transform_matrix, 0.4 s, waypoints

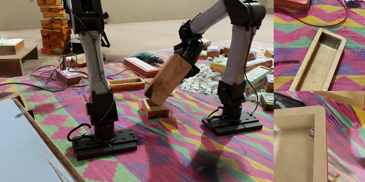R 113 -58 143, -49 66 -57, -32 -74 -59, 11. L 442 146 228, 22 -71 -67, -93 -37 9, 39. Camera -664 317 462, 89 -26 -38, -28 -96 0
right matrix: 0.810 -0.320 -0.492 0.113 0.108 -0.742 0.662 -0.058 -0.577 -0.589 -0.566 0.143; gripper: 0.011
left matrix: 0.307 -0.926 0.222 0.442 -0.597 -0.369 -0.712 0.146 0.741 0.086 -0.666 0.228; gripper: 0.039

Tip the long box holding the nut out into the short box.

right matrix: 0.615 -0.604 -0.507 0.137 -0.217 -0.748 0.627 -0.033 -0.758 -0.276 -0.591 0.152; gripper: 0.000
left matrix: 0.306 -0.926 0.223 0.442 -0.597 -0.369 -0.712 0.146 0.741 0.085 -0.666 0.228; gripper: 0.040
